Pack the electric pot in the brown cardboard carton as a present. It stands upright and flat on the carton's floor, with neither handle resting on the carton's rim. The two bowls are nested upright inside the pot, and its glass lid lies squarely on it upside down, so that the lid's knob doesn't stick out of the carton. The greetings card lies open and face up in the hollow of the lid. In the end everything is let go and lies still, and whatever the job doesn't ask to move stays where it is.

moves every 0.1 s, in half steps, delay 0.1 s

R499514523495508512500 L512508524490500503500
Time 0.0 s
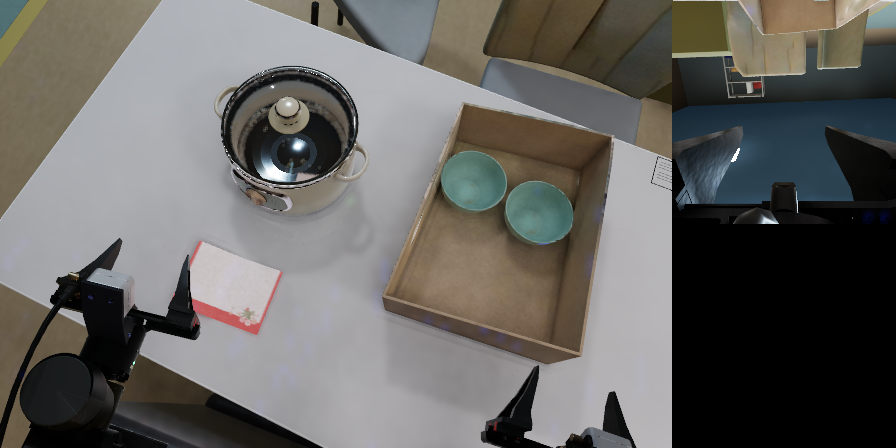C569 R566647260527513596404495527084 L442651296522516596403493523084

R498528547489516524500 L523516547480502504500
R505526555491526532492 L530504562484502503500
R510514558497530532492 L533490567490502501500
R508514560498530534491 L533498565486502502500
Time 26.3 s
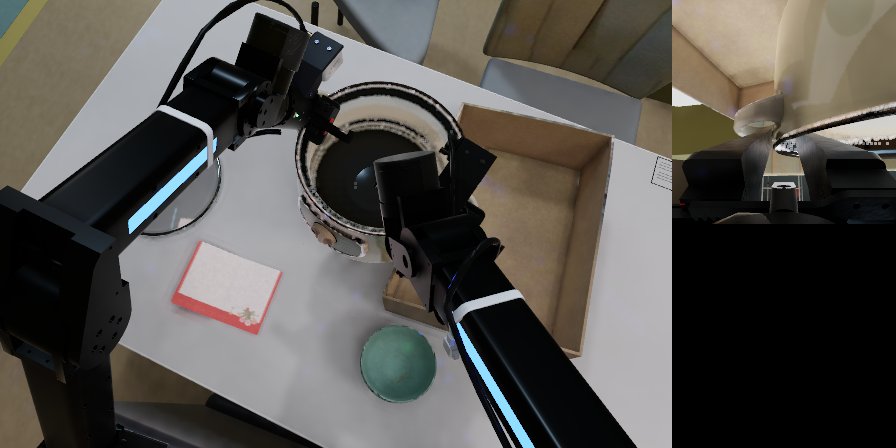C569 R540659319535574557418496557023 L493659352540583539420511559021

R569450485519516494490 L574458496513510494490
R567450487519516494490 L572458496513510494490
R565452488519516494490 L572460496513510494490
R565454486519516494490 L572460496513510494490
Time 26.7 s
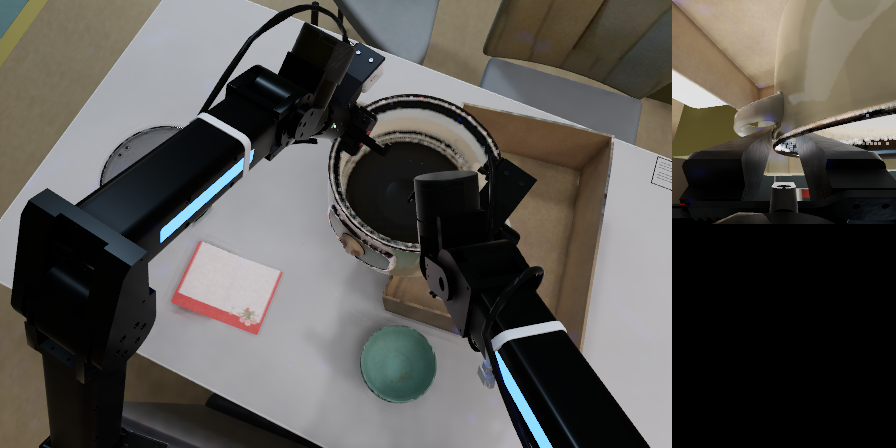C569 R550659313539574555421496562023 L505659348543583536424511564021

R565452486519516492490 L572460495513510494490
R565452488520516492490 L572460495513510494490
R565452488520516492490 L572460495513510494490
R567452487519516492490 L572460495510510493490
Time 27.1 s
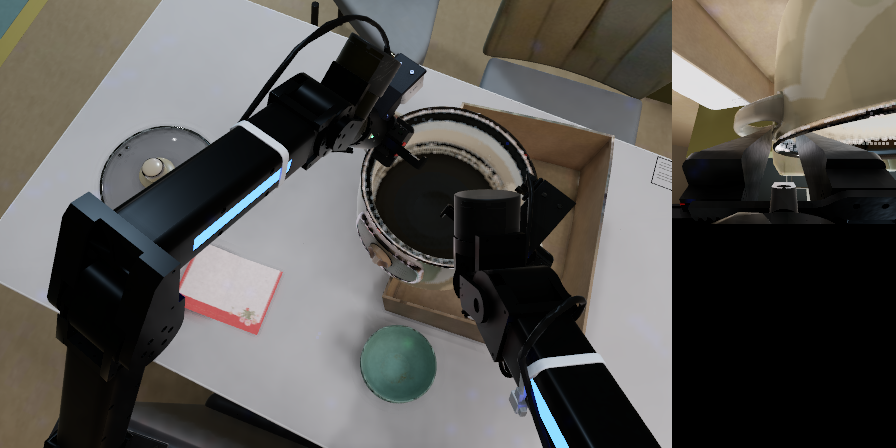C569 R560659306543574552426496567023 L518659344545582534429511569021

R567452487519516492490 L572460495510510493490
R567452486520516492490 L574460494511510495490
R567452486520514492490 L573462492511510495490
R562452491519514492490 L565462494510508493490
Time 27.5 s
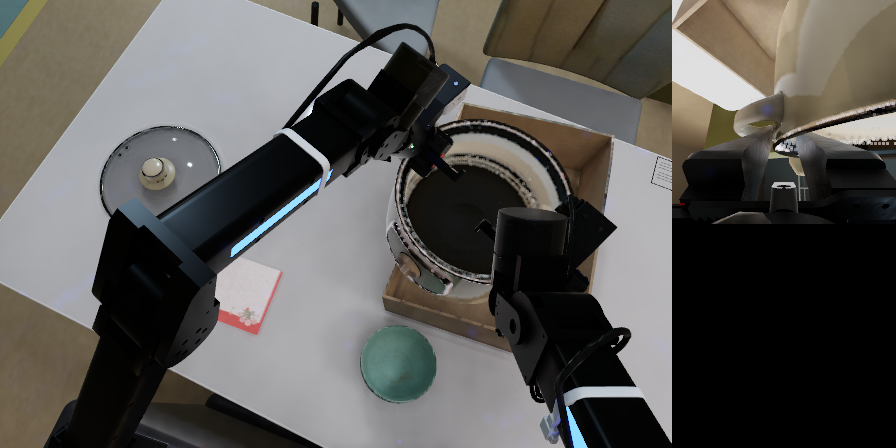C569 R570659299546574549430496572023 L530659340547582531434511574021

R553452496518512490490 L554464498510506493490
R546452500518510490490 L544462501511506495490
R534452508520508492490 L529462506511504495490
R531452511520508490490 L526462509510502493490
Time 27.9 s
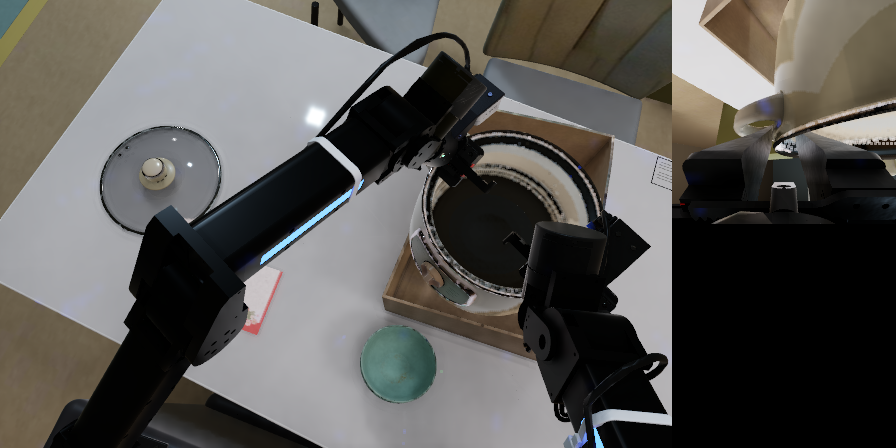C569 R577659294548574547433496575023 L539660337549582528437511577021

R531452513520508492490 L526462509513502494490
R533450511520508490490 L528462508512502492490
R531450511520508490490 L526460509510502493490
R529450514520508490490 L524460511510502493490
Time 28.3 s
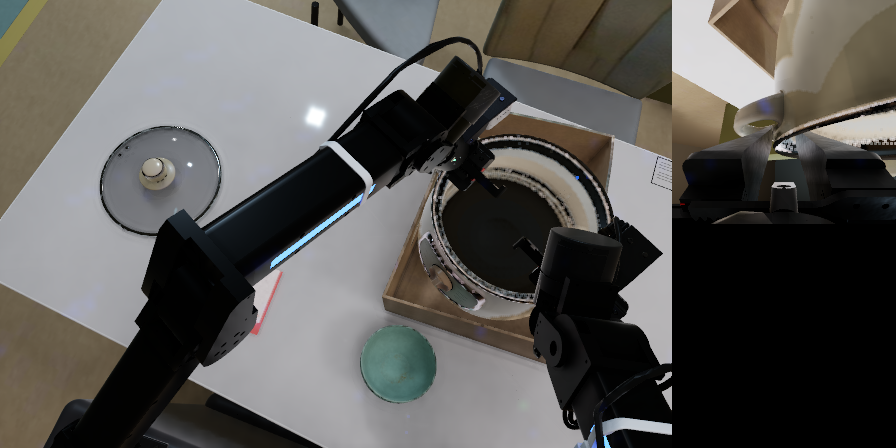C569 R579659293549574546434496575023 L542660336549582528438511577021

R529450514520508490490 L522462510510502493490
R528452514520508490490 L522462510510502493490
R528452514520508490490 L520462511510502493490
R522452518520506490490 L514462512510502493490
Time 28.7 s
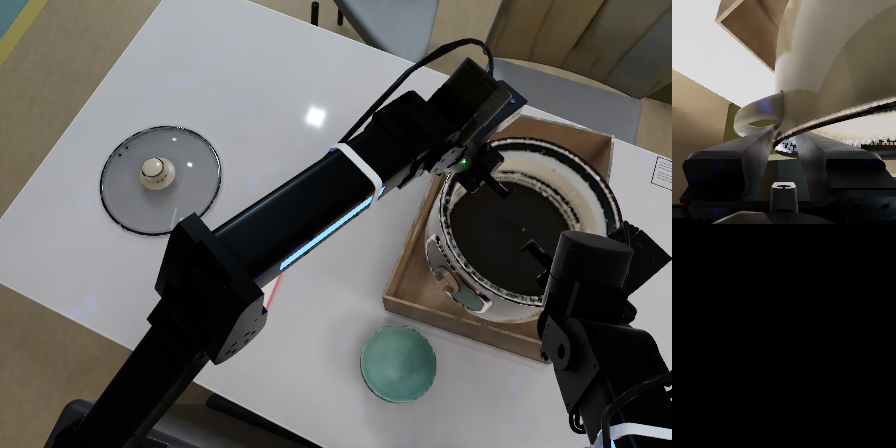C569 R582659291549574545436497576023 L545660335550582527439511578021

R519450519520506490490 L509460514510500493490
R519450519520506490490 L509460514510500493490
R519450519520506490490 L509460514510500493490
R519450519520506490490 L509460514510500493490
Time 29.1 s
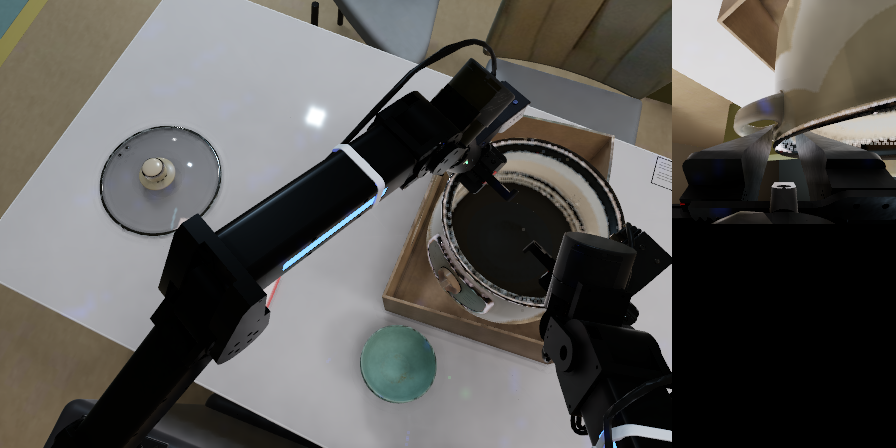C569 R582659291549574545436496577023 L546659335550582527439511579021

R517452520520506490490 L508466512510500493490
R516460518516506491490 L505474511507500496490
R512470513513504494490 L500484508
R509478510510504497490 L497496503
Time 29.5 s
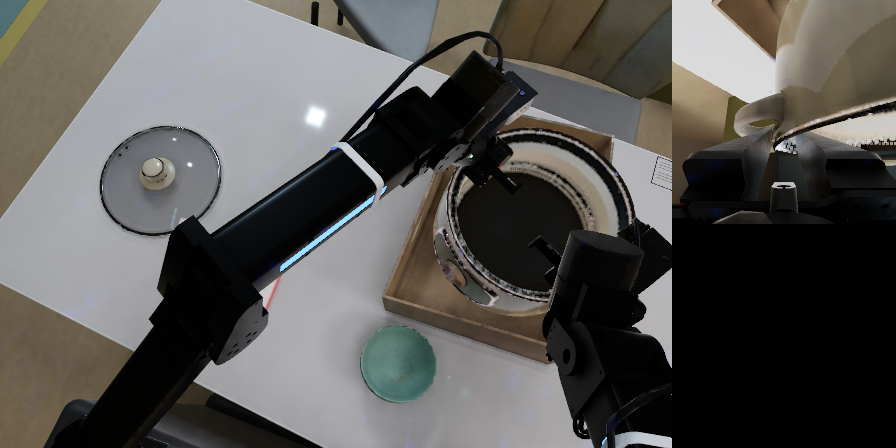C569 R583655292552571548436495577023 L547655336553579530440509579021

R506486506506504498490 L496506499
R506488505506504498490 L495506497
R506490505506504498490 L495506497
R500504500502504499490 L497518499500502500490
R492516496500504500490 L498532501
R489542493501508502490 L505552503501508502490
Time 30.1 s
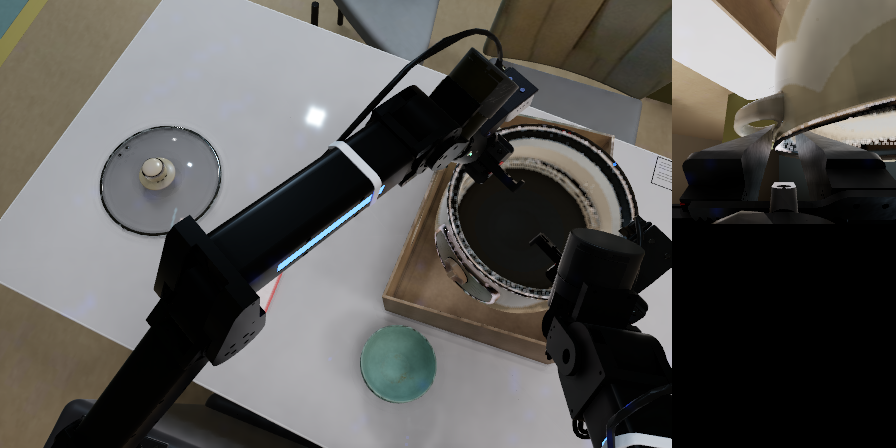C569 R583655293553570548436495577023 L547655337554578531440510580021

R487564493501512504490 L508568506501512504490
R488576495503514501490 L511578507501514504490
R489578491501514502490 L512582505501514502490
R491576490500514500490 L514580504500514500490
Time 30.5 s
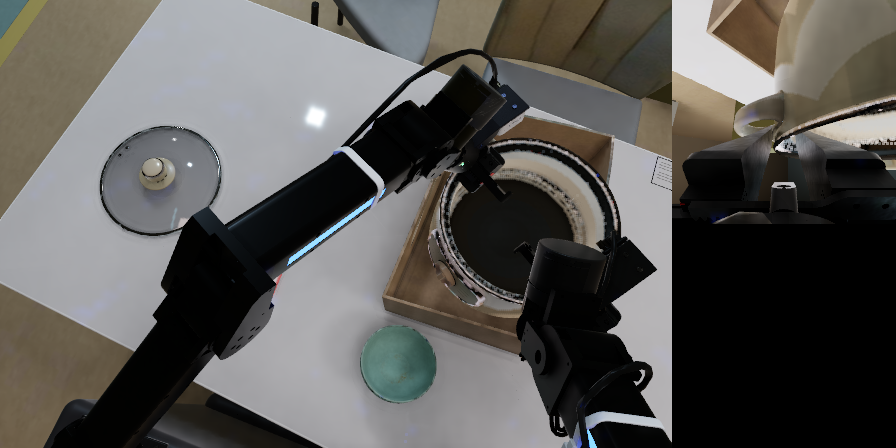C569 R581666292555570545441495581023 L548666338555579528445509583021

R491576490502516499490 L514576504500516500490
R491576490502516499490 L516576503502516499490
R492576488500516500490 L515576502500516500490
R496572487499514498490 L515572500499514498490
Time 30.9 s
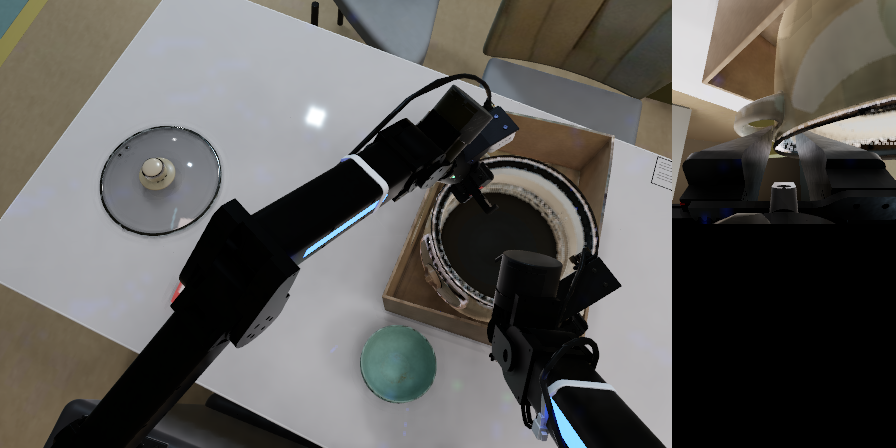C569 R579680291558570541447494585023 L549679339556579524451509587021

R498568488501510497490 L511570496499510498490
R503556489501508497490 L511558495499508498490
R503546489 L508550493499506498490
R504538486 L506544492
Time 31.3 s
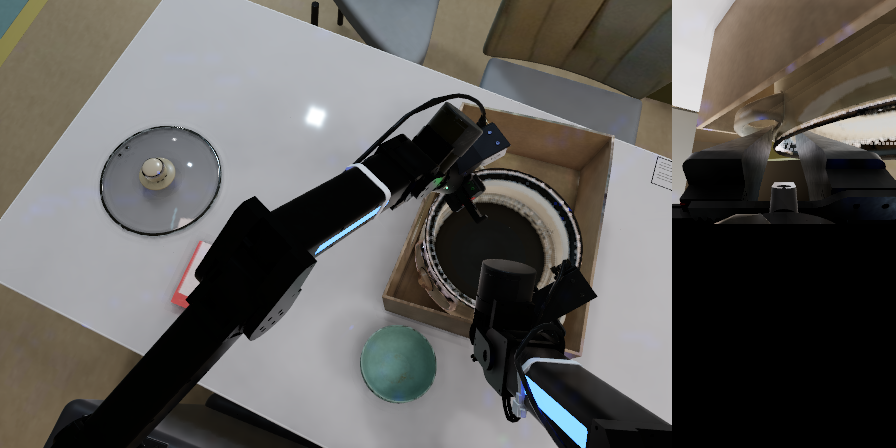C569 R578691291560570539450494587023 L550690340557579522454508589021

R504536486 L505540490
R504528486 L505534490
R504522486 L505528490
R503518484496502499515 L505524488496504499517
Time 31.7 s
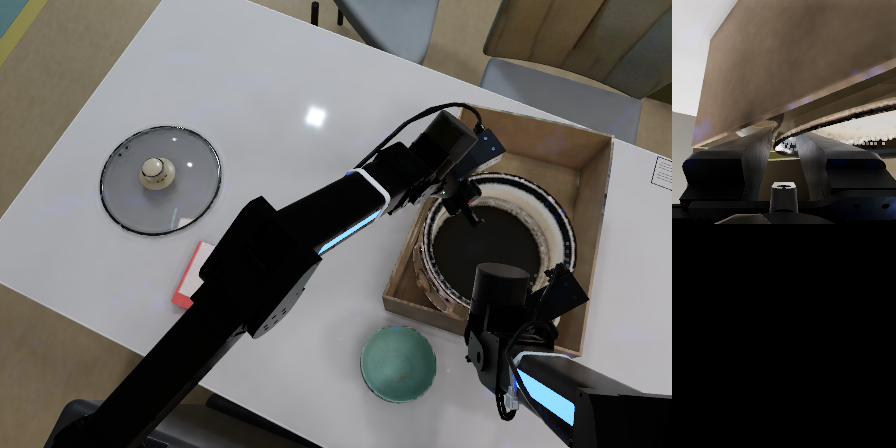C569 R578695291561569540451493587023 L550694341558578523454508589021

R501516483496502501515 L504522486496504499517
R500518479492500500512 L503522484494506502514
R479552460474490510500 L500528479492506502500
R466540450468488512500 L490508474491504505500
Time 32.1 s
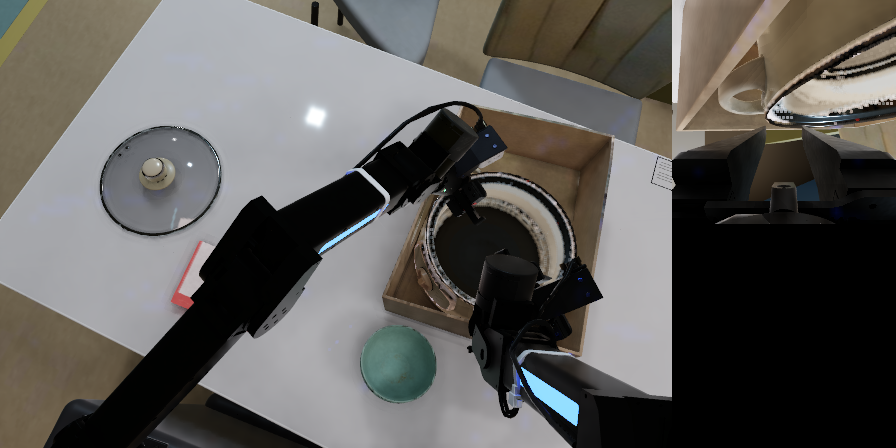C569 R582689295567560543457484589036 L551693342559577524455507589037

R456516445469486514500 L479484473491502505500
R449484451475488514500 L469454482
R449474451477490513500 L466438492497498499500
R439496437474492523500 L447466498496492501500
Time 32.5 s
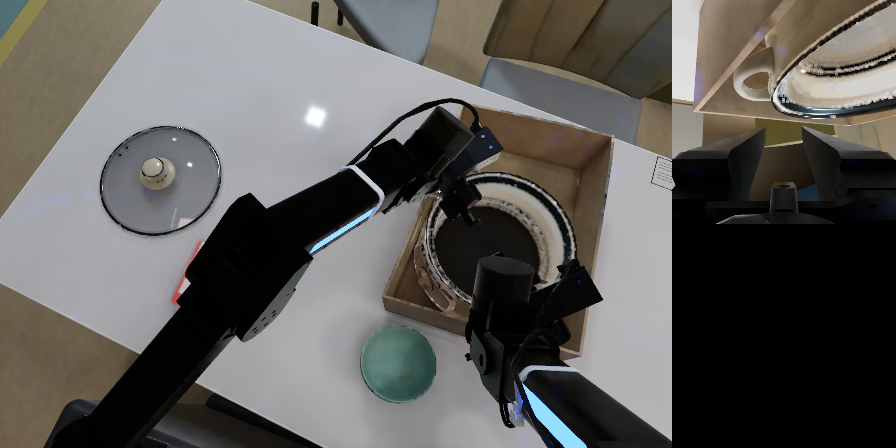C569 R578684292565563543455486588036 L548690339558579521455509589037

R434516428472492530500 L435494499493486504500
R428540422470490537500 L428506504493482504506
R423550419470490539500 L425504509493480504506
R422558417471490541500 L428500510495480504506
